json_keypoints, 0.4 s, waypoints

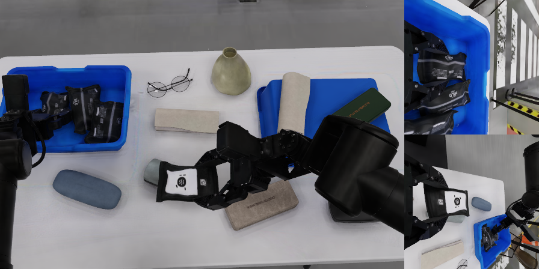R 393 7 129, 5 70 -71, 100 -7 0, 68. L 639 384 18, 70 1 -71, 1 -100 0, 65. Camera 136 7 852, 46 -1 -89, -3 -100 0
{"right": {"points": [387.7, -77.0, 214.6, 349.3, 10.4, 129.6, 437.3, 4.4, 129.4]}, "left": {"points": [555.0, 383.2, 102.9, 639.8, 341.6, 17.6, 638.9, 426.4, 17.5]}}

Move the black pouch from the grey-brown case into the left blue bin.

{"right": {"points": [389.6, -65.3, 213.7, 348.2, 19.3, 128.8, 430.1, 20.0, 129.0]}, "left": {"points": [554.9, 383.2, 103.0, 639.6, 344.9, 17.7, 638.8, 423.0, 17.6]}}
